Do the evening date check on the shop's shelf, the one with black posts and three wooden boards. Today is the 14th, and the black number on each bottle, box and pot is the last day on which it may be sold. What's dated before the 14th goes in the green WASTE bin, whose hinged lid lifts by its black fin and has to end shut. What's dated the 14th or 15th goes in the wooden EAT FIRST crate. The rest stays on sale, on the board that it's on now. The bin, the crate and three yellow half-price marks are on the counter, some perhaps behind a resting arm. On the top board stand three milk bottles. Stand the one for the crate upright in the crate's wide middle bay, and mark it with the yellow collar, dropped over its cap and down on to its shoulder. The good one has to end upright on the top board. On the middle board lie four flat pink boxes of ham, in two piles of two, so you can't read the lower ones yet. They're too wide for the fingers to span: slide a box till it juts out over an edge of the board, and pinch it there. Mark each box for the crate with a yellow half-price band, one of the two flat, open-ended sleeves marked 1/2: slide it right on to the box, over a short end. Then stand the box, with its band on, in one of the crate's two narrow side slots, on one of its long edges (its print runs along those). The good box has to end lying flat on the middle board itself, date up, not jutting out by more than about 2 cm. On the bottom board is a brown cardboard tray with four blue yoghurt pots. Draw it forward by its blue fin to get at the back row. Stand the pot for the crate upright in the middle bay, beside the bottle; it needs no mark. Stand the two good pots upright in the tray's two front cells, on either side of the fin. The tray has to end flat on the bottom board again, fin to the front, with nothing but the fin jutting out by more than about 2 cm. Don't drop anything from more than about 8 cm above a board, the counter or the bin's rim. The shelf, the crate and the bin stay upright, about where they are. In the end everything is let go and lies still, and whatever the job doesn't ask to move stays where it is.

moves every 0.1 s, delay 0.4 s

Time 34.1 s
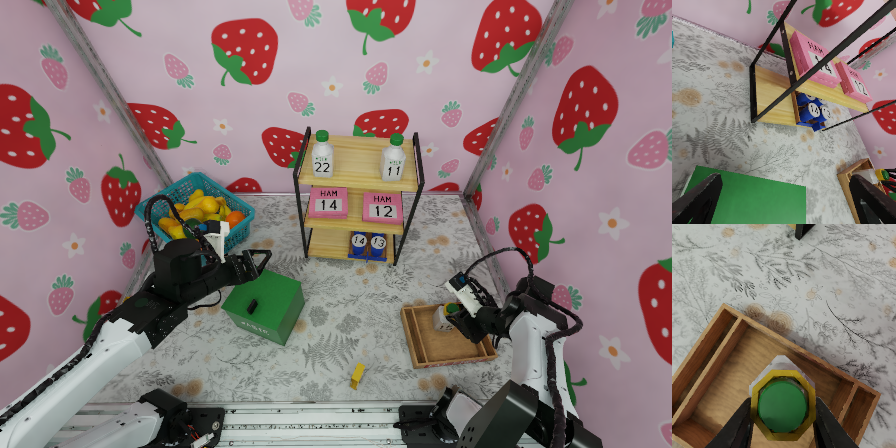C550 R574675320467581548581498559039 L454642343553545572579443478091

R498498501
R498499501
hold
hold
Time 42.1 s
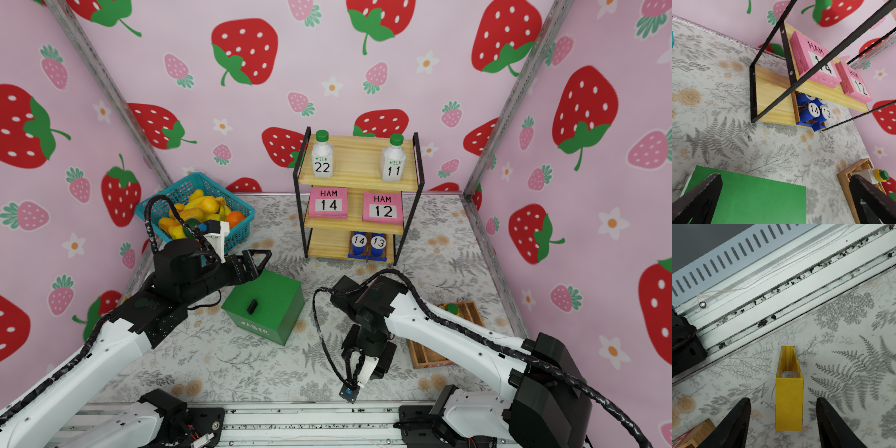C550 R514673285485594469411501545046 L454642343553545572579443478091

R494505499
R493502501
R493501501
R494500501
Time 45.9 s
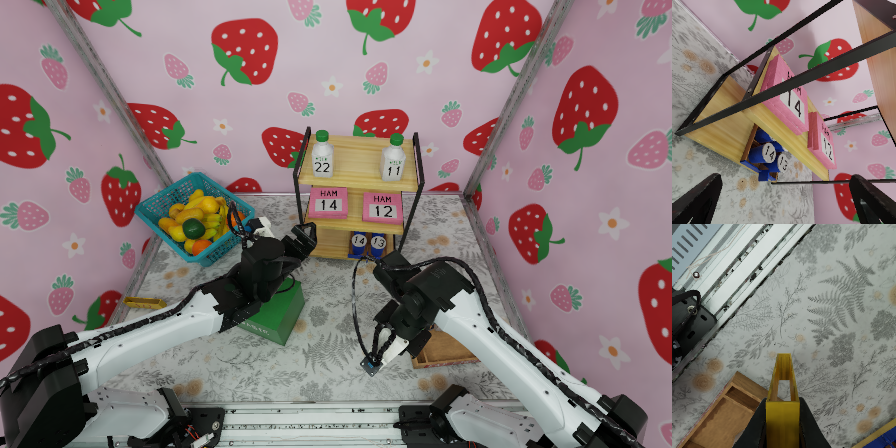C550 R529660297479597491430491571017 L482639356533530589555417508091

R528482538512514495490 L507499505503483484500
R528482538511513495490 L505499504502484484500
R530481538512514495490 L504501503503482483500
R532482537512514496490 L503503503503481482500
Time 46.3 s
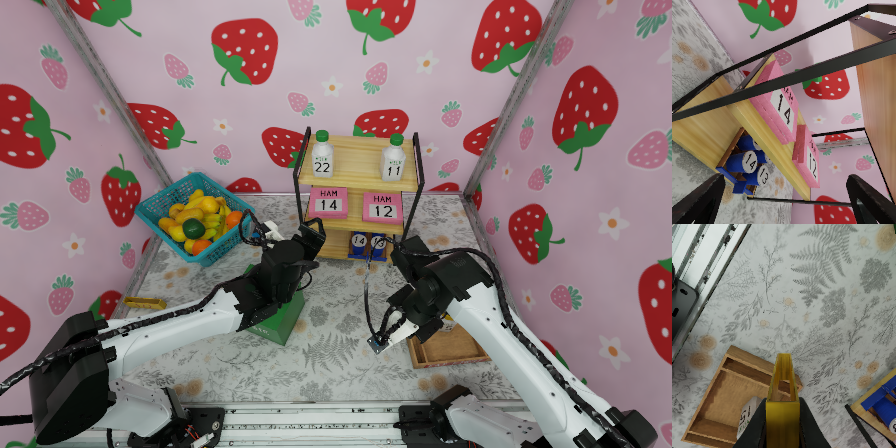C550 R535656305482598503441486580017 L487638358524525594542410513087

R528485530511512496490 L502503502503484485500
R527486527510511497490 L500507502503483484500
R527486526510511497490 L498509502504481483500
R522488522509508497490 L500513506505481482500
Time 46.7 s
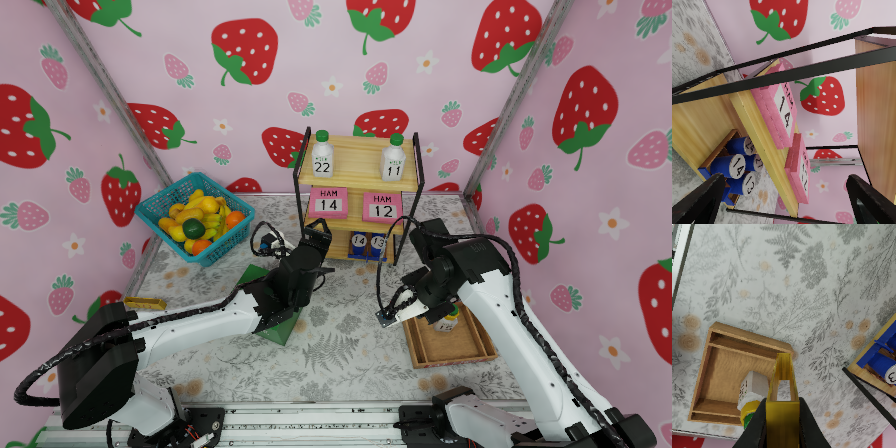C550 R544650316485598514457481588017 L490640359513520597525405517087

R514491517508504497490 L502518509505482483500
R508493513506501496490 L503517520504487488500
R507494512506500496490 L506514529503491492500
R507494512506500496490 L505508537502495496500
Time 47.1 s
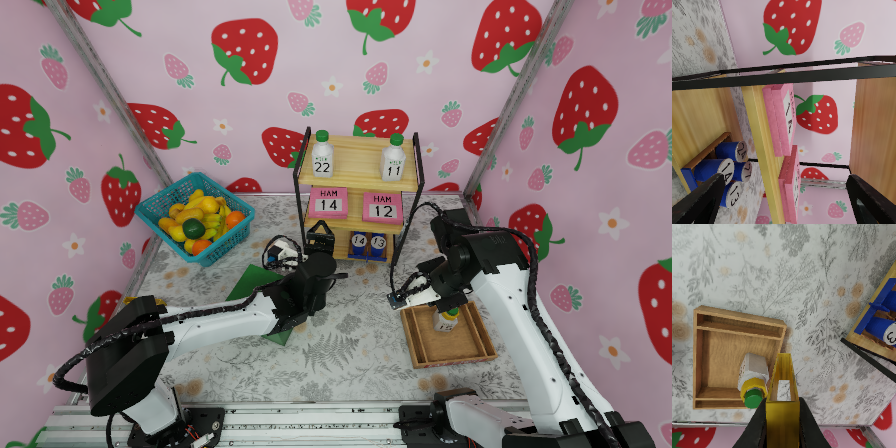C550 R551648321488597520469477592017 L491644359501517599509402517087

R507494511506500497490 L501505542501496499500
R505494510505500497490 L499504530
R504496507504500498490 L502504526
R503498504 L504505523
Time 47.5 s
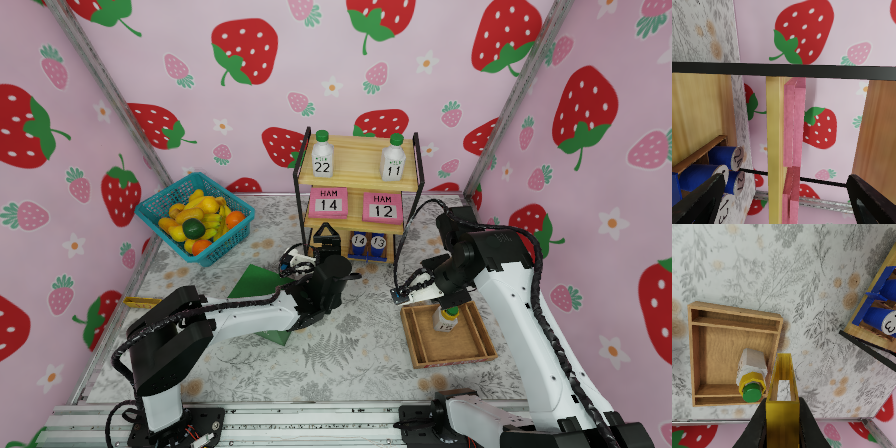C550 R552648321488597520469477592017 L494650365494514599500401514087

R502500502 L506505526
L503506521498500503500
L501508518498500503500
L502509514497500504500
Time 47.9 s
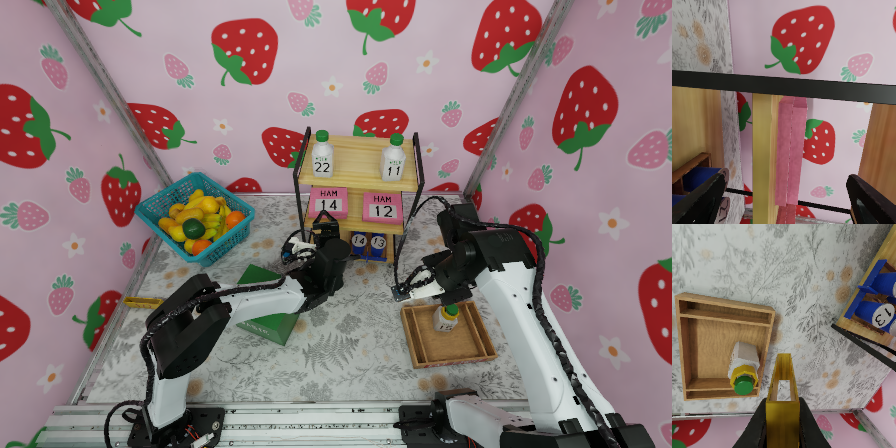C550 R553646324490596525468474591017 L493649375490513599496401513087

L502509514497500504500
L501510513497500504500
L500510513497500505500
L500511512497500505500
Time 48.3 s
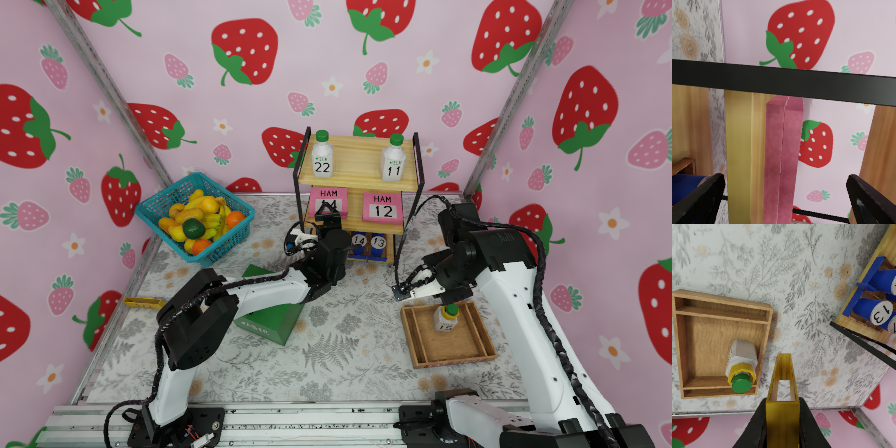C550 R553646324491596526468473591017 L494648382490512599494401511087

L501510512497500505500
L501510510497501504500
L501510508497501504500
L500510505497501504500
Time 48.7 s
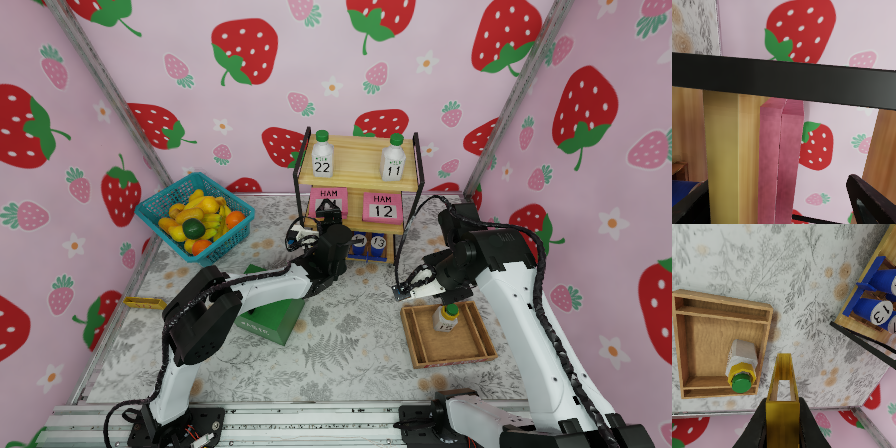C550 R553646324491596526468473591017 L495648385489512599494401511087

L500510504497500504500
L500510504497500504500
L500510504497500504500
L500508503497500504500
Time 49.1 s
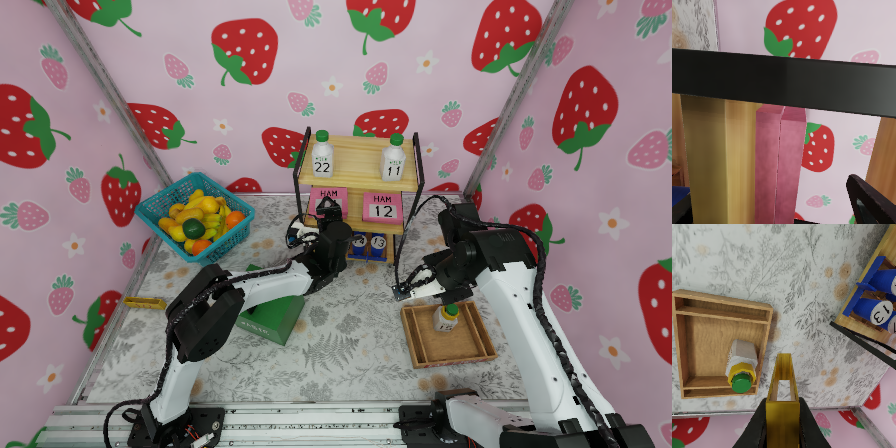C550 R553646324491596526468473591017 L495649387490512599494401511087

L499506502498500503500
hold
hold
hold
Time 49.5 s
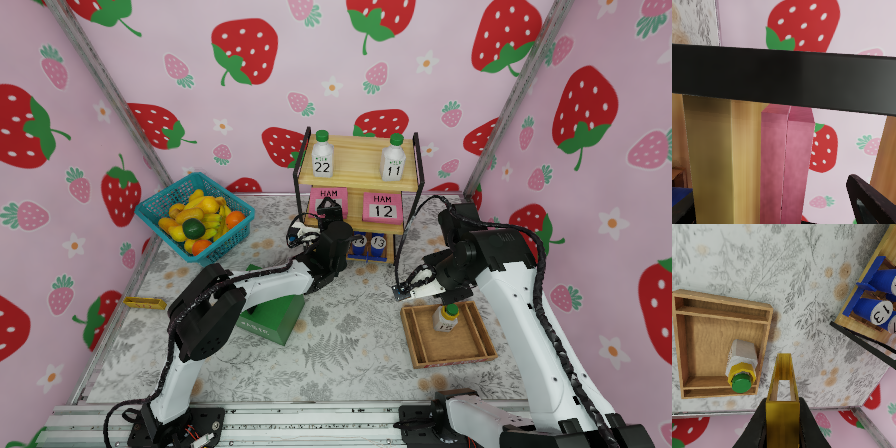C550 R553646324491596526468473591017 L495651387490513599496401513087

hold
L501507500501500499500
L501514501502500498500
L501522500
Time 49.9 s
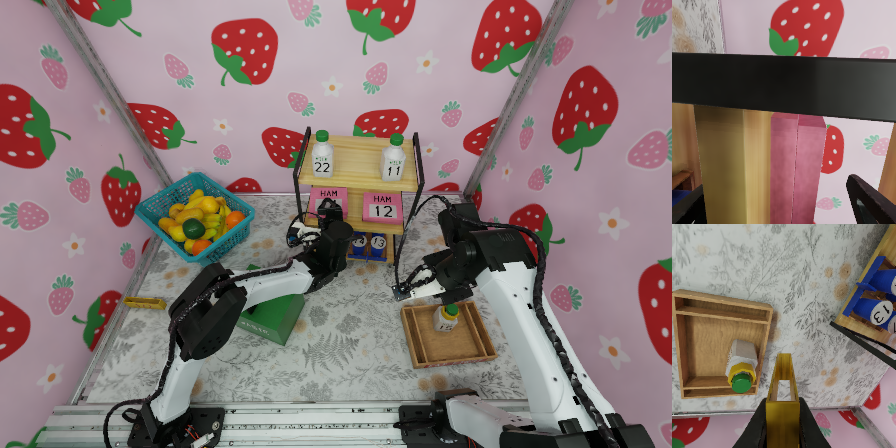C550 R553646324491596526468473591017 L495651388490514598498401514087

L500526499
L501524496501500499500
L502520494500499500500
L503515489
L503516485
L501516480498499502500
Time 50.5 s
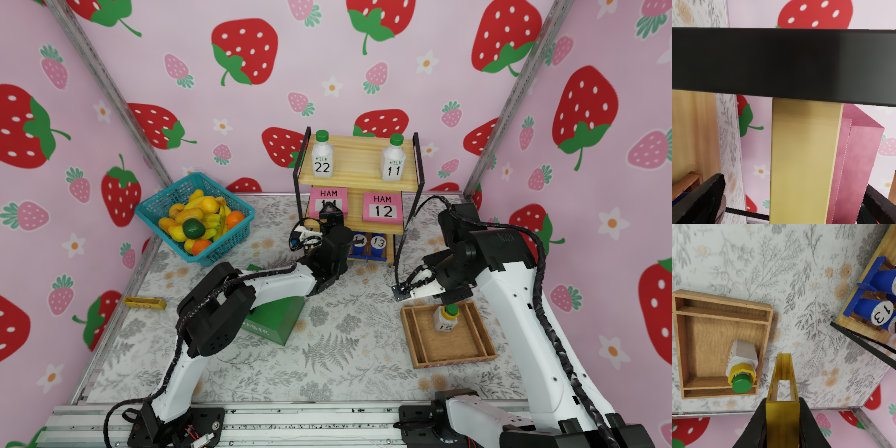C550 R553646324491596525468473591017 L496657388490513599497401513087

L500517474497500502500
L499512474496500504500
L499508475494500506500
L499497480494500506500
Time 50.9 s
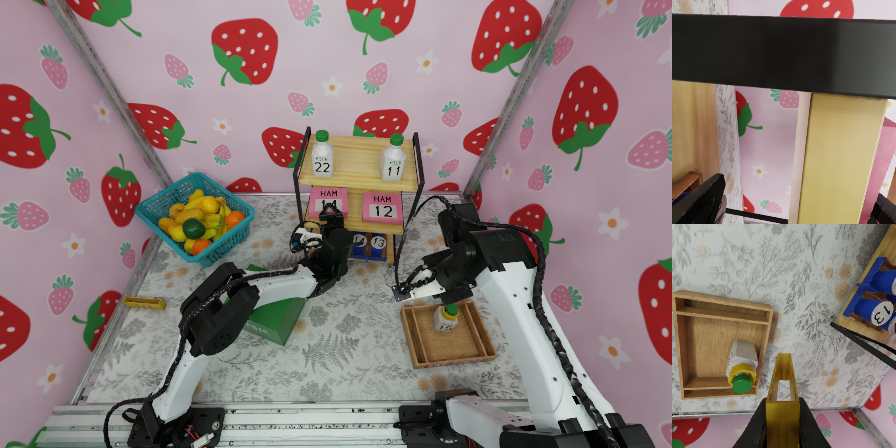C550 R553646324491596525468473591017 L496657388489511599495401511087

L499485484495501505500
L498479491497501503500
L498473498499501500500
L499474502
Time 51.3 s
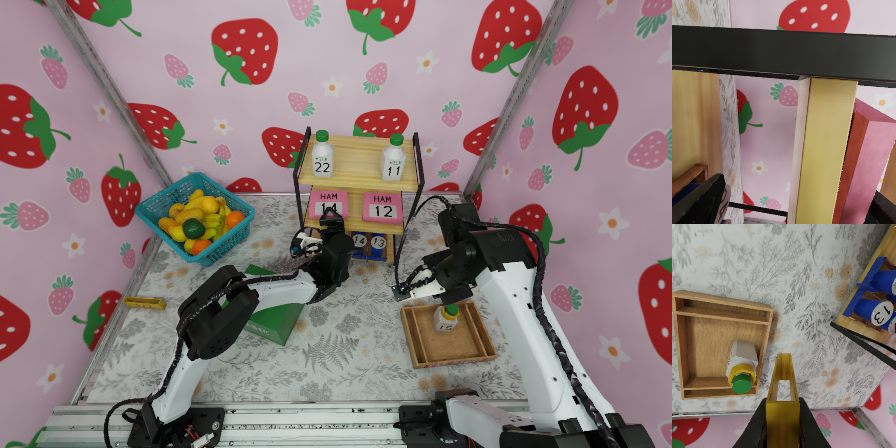C550 R553646324491596525468473591017 L496657384489512599497401512087

L500475505502501496500
L498478505503500496500
L496482507502500496500
L497485507502500497500
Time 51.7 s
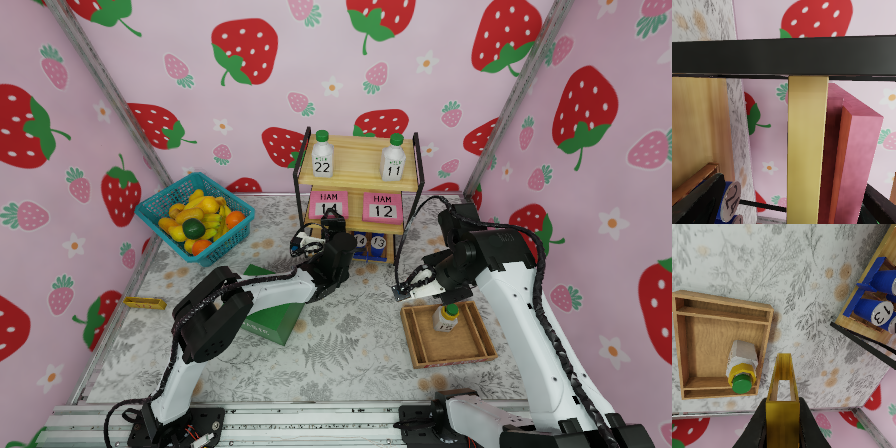C550 R553646324491596525468473591017 L497656383490516598502401516087

L498487504502500497500
L499490501
L500493499
L500493499
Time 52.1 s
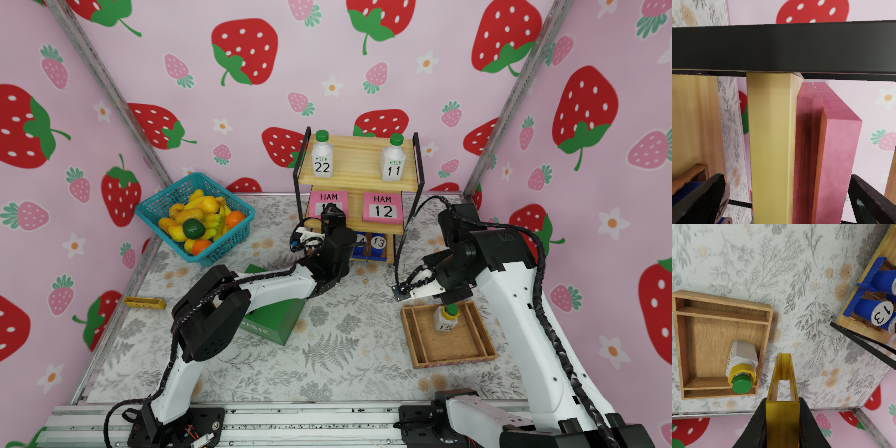C550 R553646324491596525468473591017 L496654386490515598500401515087

L500493499
L500493499
L500493499
L500493499
L500493499
L500494499
L500494499
L500494499
L500494499
L500494499
L500495499
L500496499
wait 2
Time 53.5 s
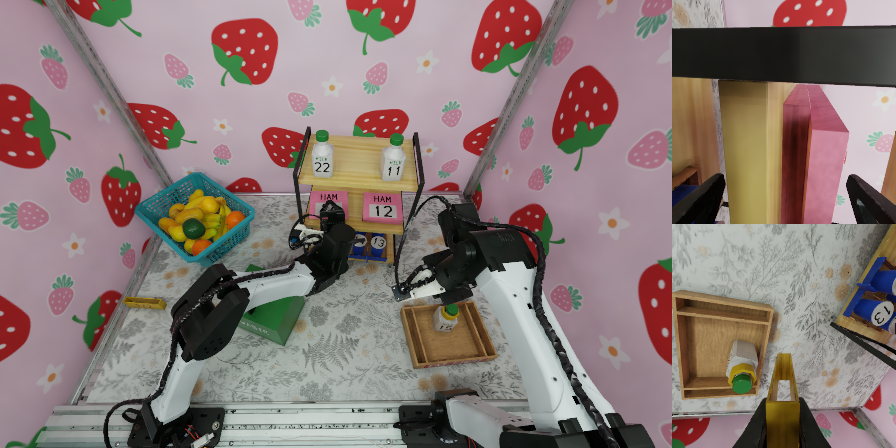C550 R553646324491596525468473591017 L496652386490514598499401514087

hold
hold
L499508502
L499516505501500498500
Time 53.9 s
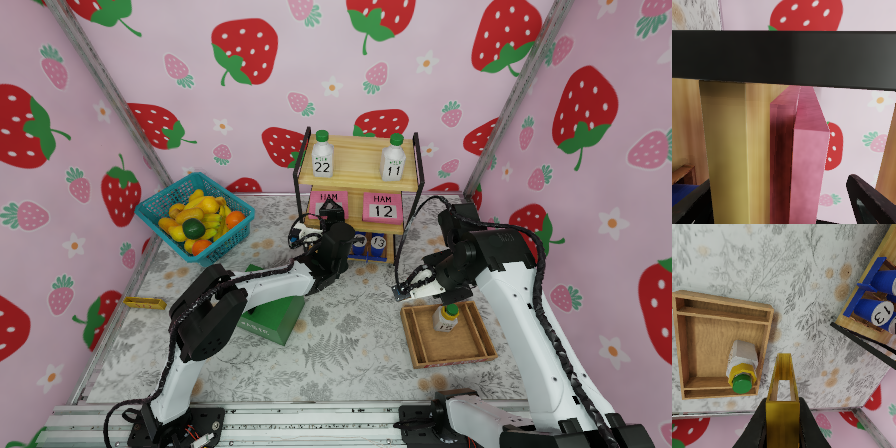C550 R553646324491596525468473591017 L496651386490514599498401514087

L499524505
L498534504
L497543501497499503500
L496550498496499505500
L496548492495499506500
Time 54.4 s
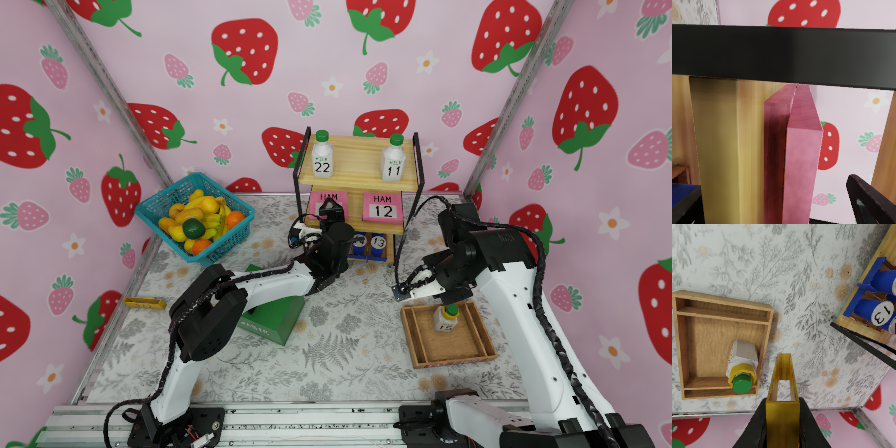C550 R553646324491596525468473591017 L496649387491511599494401510087

L496542487495499506500
L496535484495499506500
L496528481495499505500
L498515482496499505500
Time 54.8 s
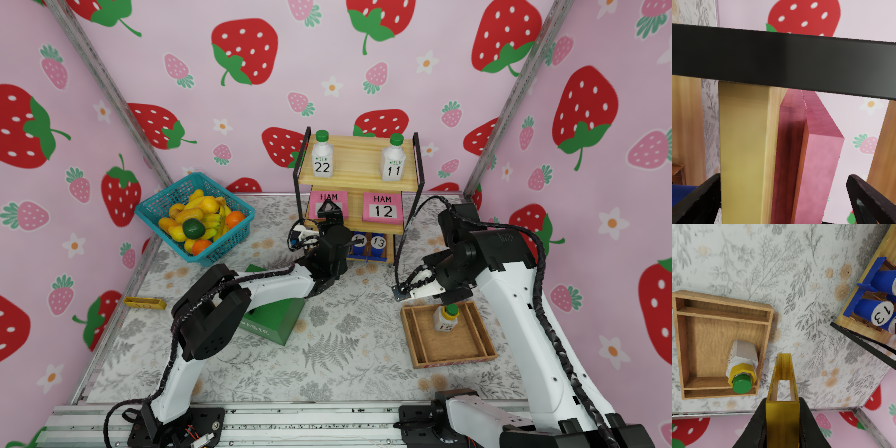C550 R553646324491596525468473591017 L495653386490510599493401509087

L498507484495500506500
L498496488495499506500
L496485491496499505500
L496483486499497504500
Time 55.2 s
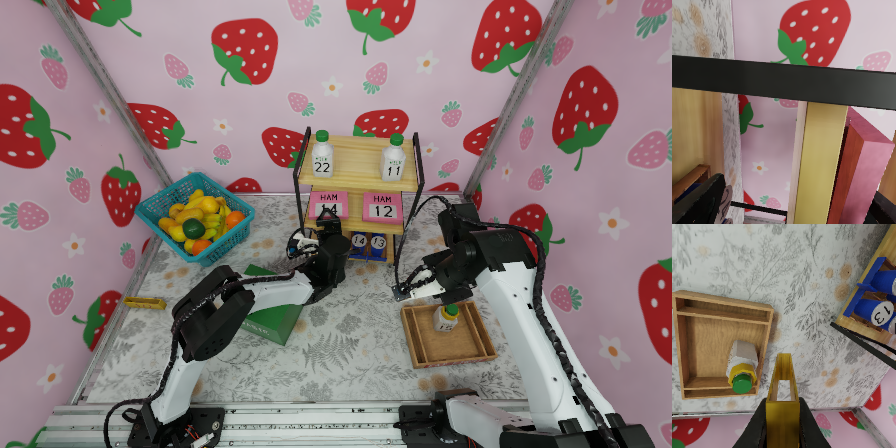C550 R553646324491596525468473591017 L494657382490512599494401511087

L497484481501497502500
L503493477503496503493
L505502477503497504493
L504507480503496505500
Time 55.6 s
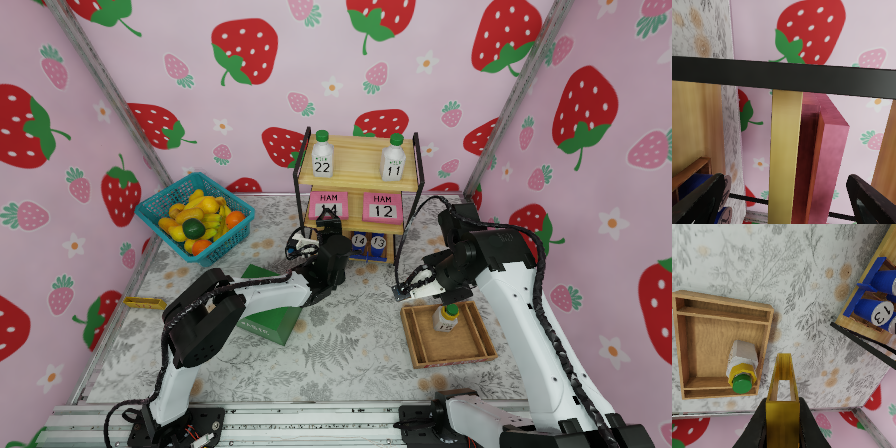C550 R553646324491596525468473591017 L494651380490513599495401512087

L502508484502496505500
L500509489501497505500
L501513492500498506483
L502516494499498507483
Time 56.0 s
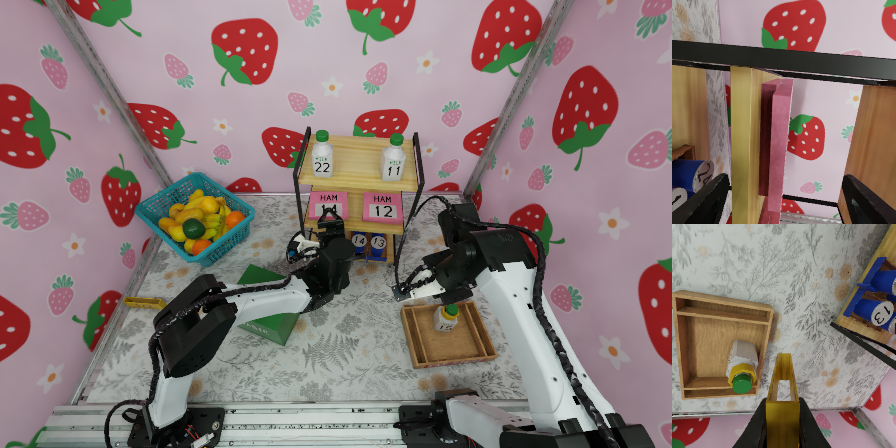C550 R553646324491596525468473591017 L497646374490508599493401507081

L505518494499499507491
L507520493499499508500
L509523494498500508500
L507525496498500509500
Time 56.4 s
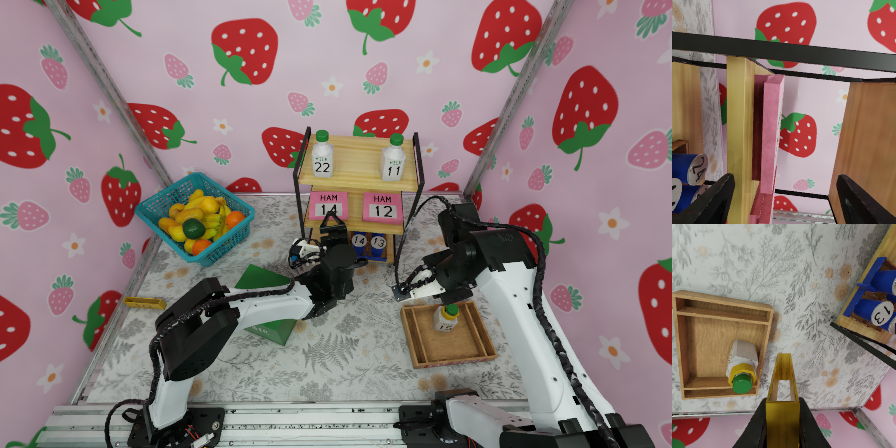C550 R553646324491596525468473591017 L498643371488504599492400503065

L506528498497499509467
L504528500496499509467
L504529500496499508482
L504527500496500508500
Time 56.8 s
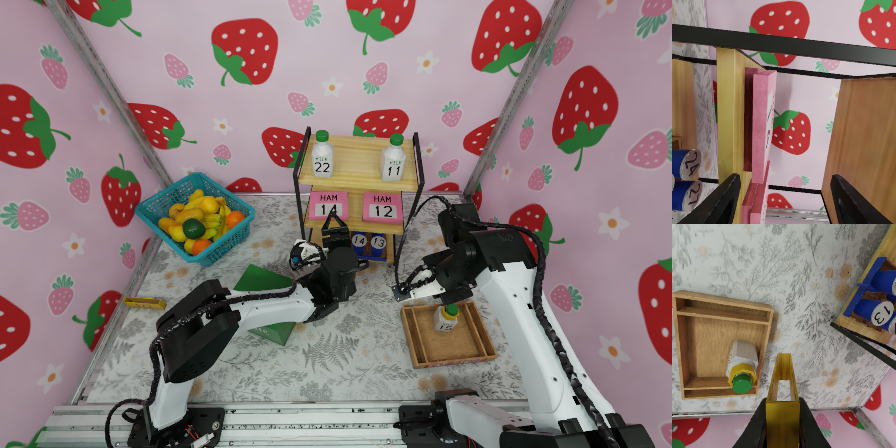C550 R553646324491596525468473591017 L499641369489501599491400500064

L504527500496500508500
L504524499496500507500
L502516499497500505500
L500508499498500503500
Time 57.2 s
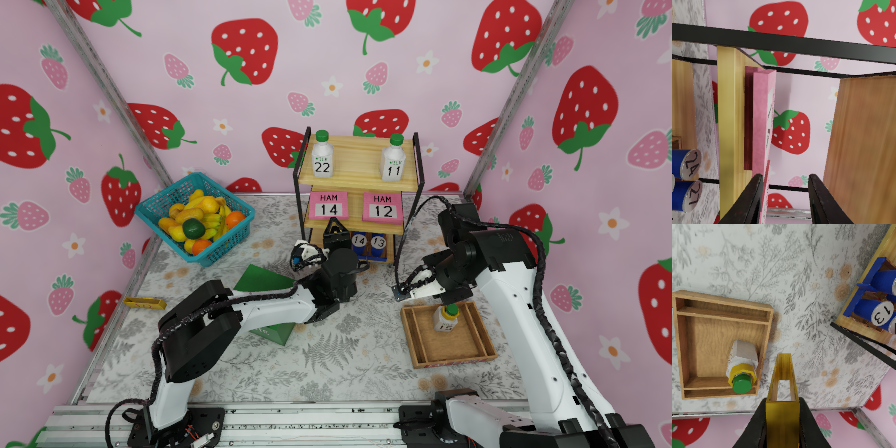C550 R553646324491596525468473591017 L499643369488501599492400500032

L499504500
L499503500
L498503500
L499502500
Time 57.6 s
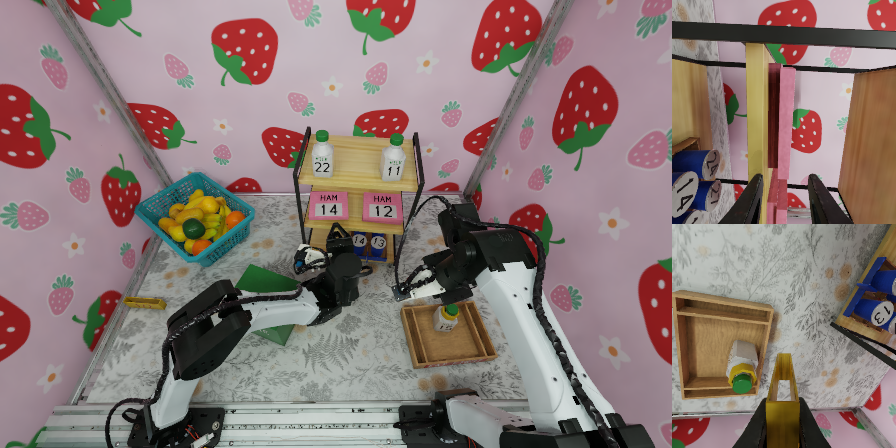C550 R553646324491596525468473591017 L501648369488503599497400503032

hold
hold
hold
hold
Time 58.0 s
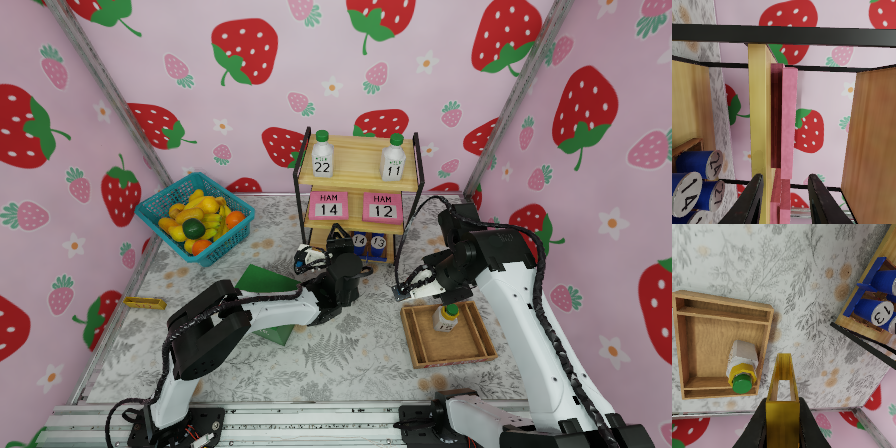C550 R553646324491596525468473591017 L500648369488504599498400504032

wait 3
L499500500501500500540
L499499500501500500540
L500499500501500500534
L500497501501500499513
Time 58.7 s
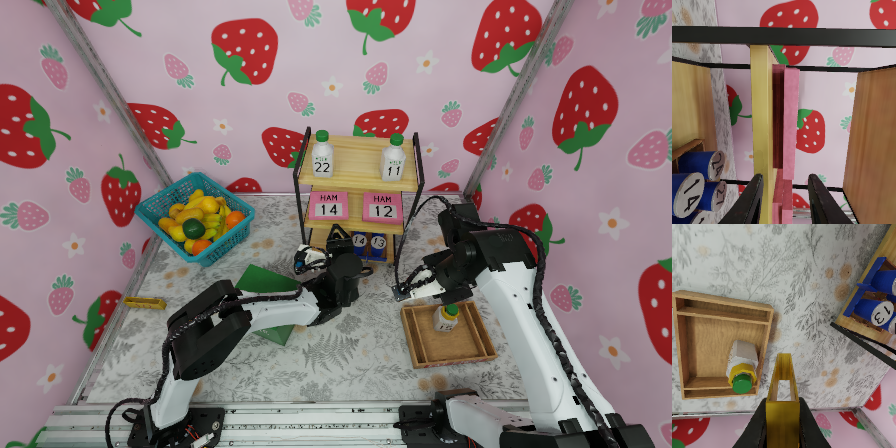C550 R553646324491596525468473591017 L500649369488504599499400504032

L501497501501500499507
L500498501
hold
hold
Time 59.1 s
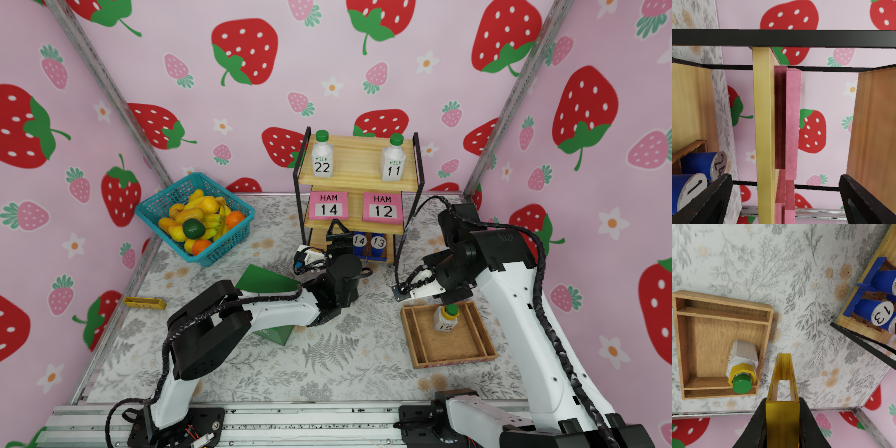C550 R553646324491596525468473591017 L500649369488504599500400504079

L494507502495501500500
L487515503489503500500
L484513506488503500500
L480504509490503498500
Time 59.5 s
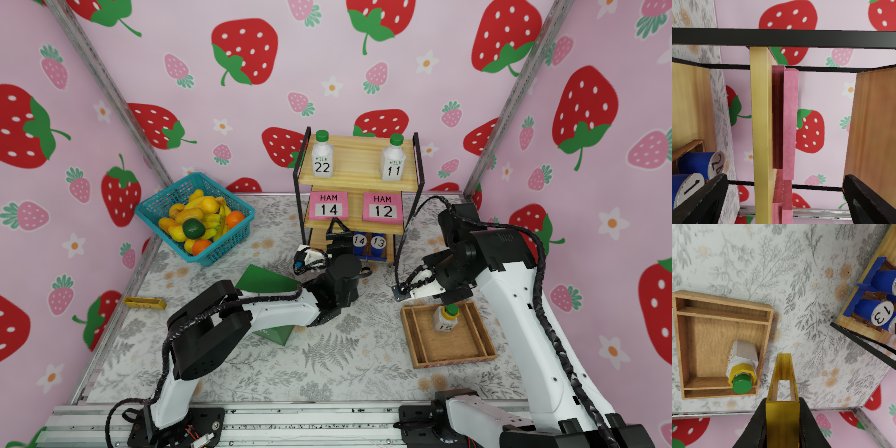C550 R553646324491596525468473591017 L500649369488504599499400503083

L487488517496502496500
L494482522499502496500
L500482526500502496500
L504482527501502495500
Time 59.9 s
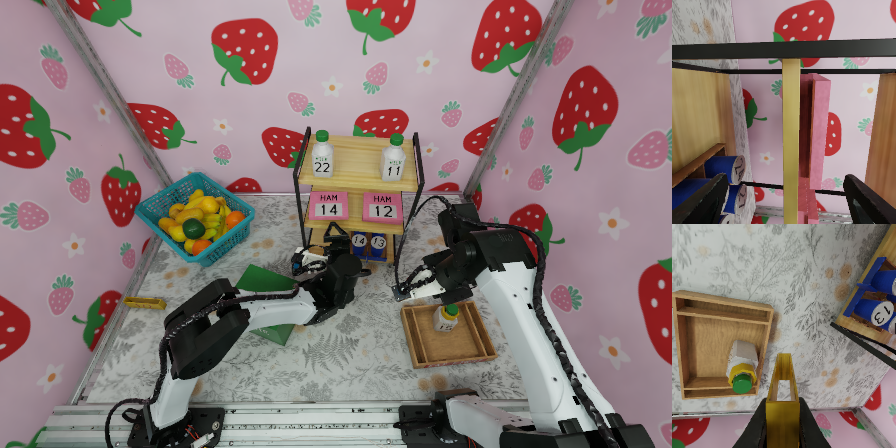C550 R553646324491596525468473591017 L497656371489513599503401513083

L505491524500502497500
L504501516
L504502513
L504498512
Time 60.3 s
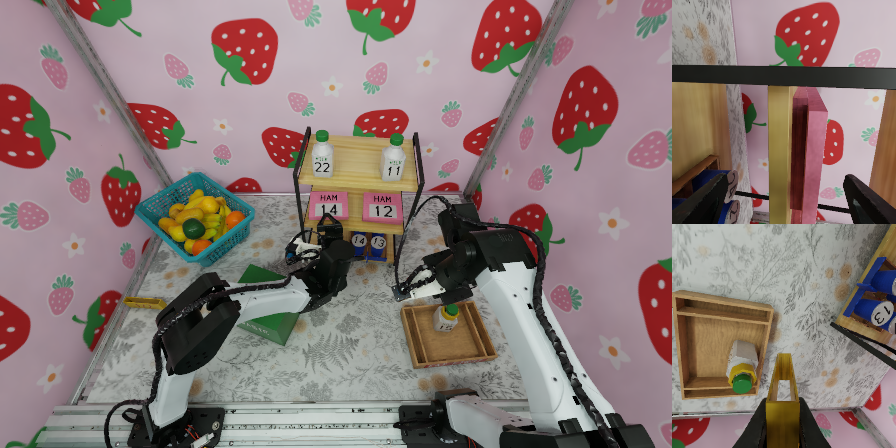C550 R553646324491596525468473591017 L494651378489513599498401513083

L504494513
L503494513
L502495513
L502496513
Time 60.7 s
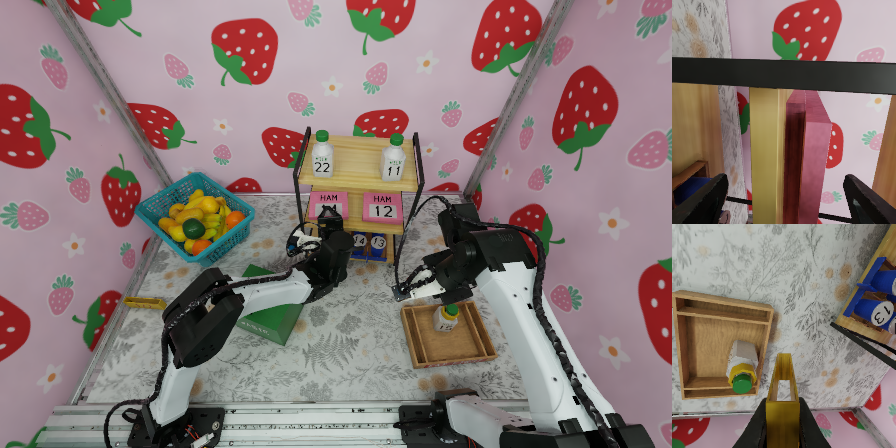C550 R553646324491596525468473591017 L495652382489514598499401514083

L502496512
L502496509
L502496506
L502495504
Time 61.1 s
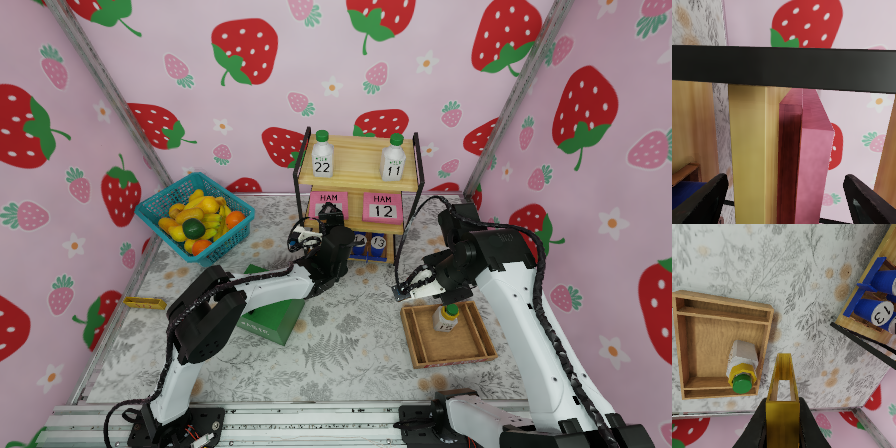C550 R553646324491596525468473591017 L495652385489514598498401514083

L502495504
L501495503
L500498502
hold
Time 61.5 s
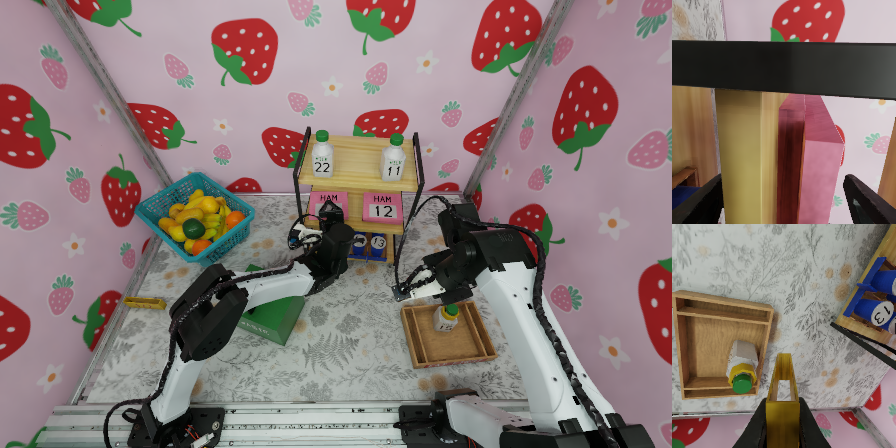C550 R553646324491596525468473591017 L496652386490514598498401514083

hold
L501506500502499498500
L501513501503499497500
L501521500503499497500
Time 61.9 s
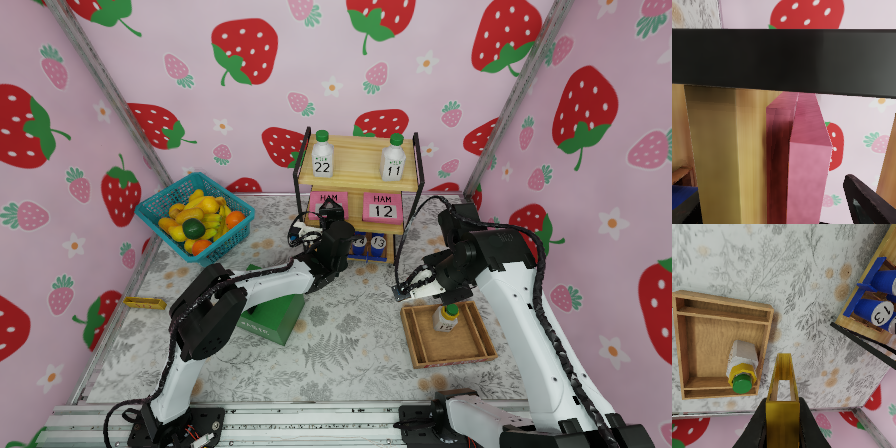C550 R553646324491596525468473591017 L496651387491515598498401514083

L500525499502499498500
L498525497
L497524496
L496524491
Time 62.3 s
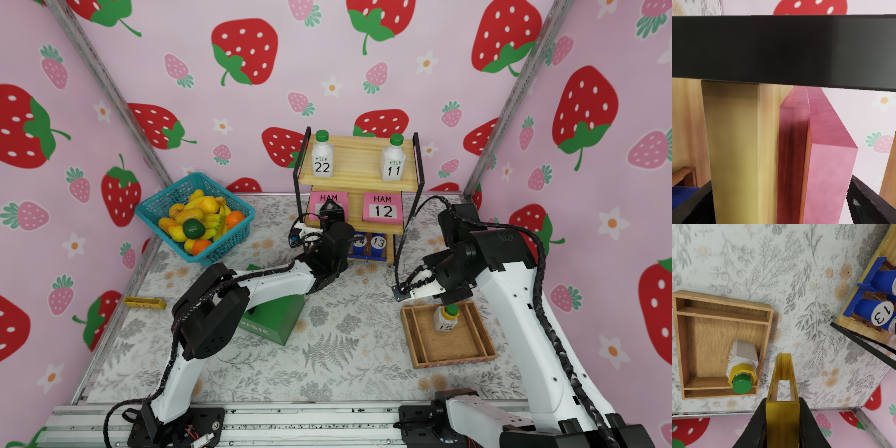C550 R553646324491596525468473591017 L497654388491514599497401514083

L494526486499498502500
L493527481497498504500
L492527477495498505500
L492526474493498507500
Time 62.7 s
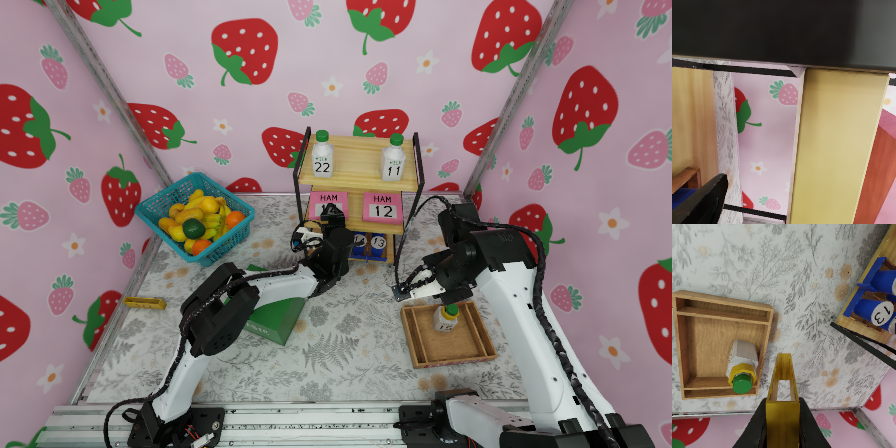C550 R553646324491596525468473591017 L497657388491511599494401510083

L492524472492498509500
L493514476491498510500
L494504481491499510500
L495493484492499508500
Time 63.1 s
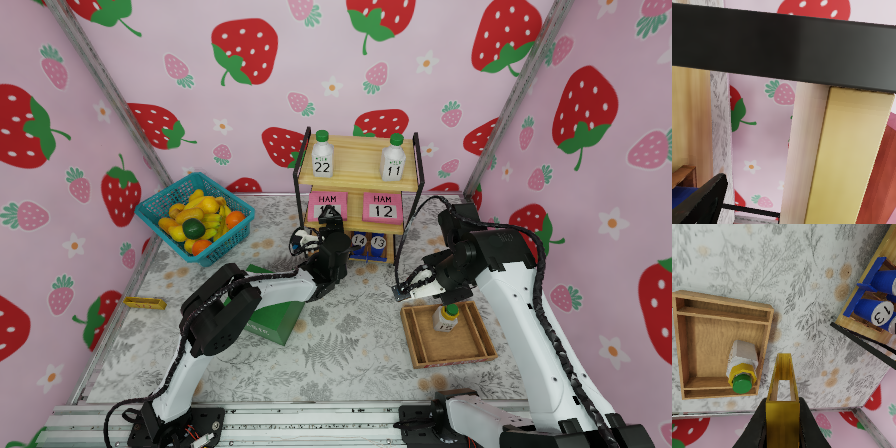C550 R553646324491596525468473591017 L496657386491508599491401507084

L496481485495499505500
L498475478500498501500
L498470473504497497500
L501470470507496496500
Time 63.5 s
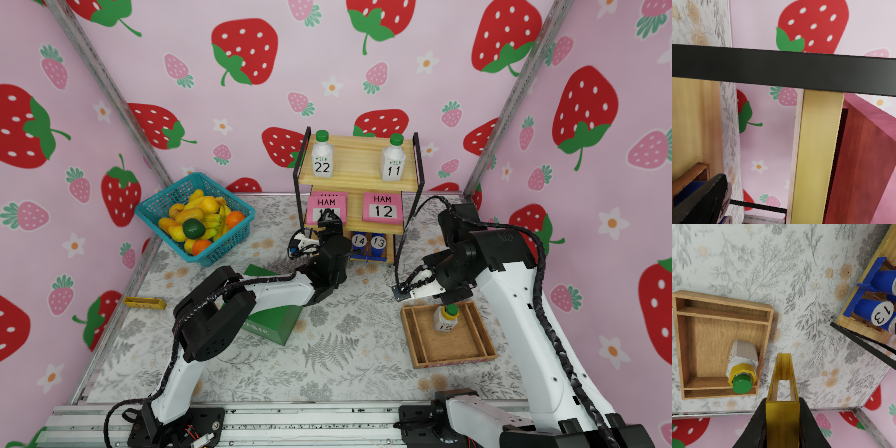C550 R553646324491596525468473591017 L495657383490512599496401511084

L501475471508496496500
L501479475508496497500
L499481479507496497500
L497482484506496497500
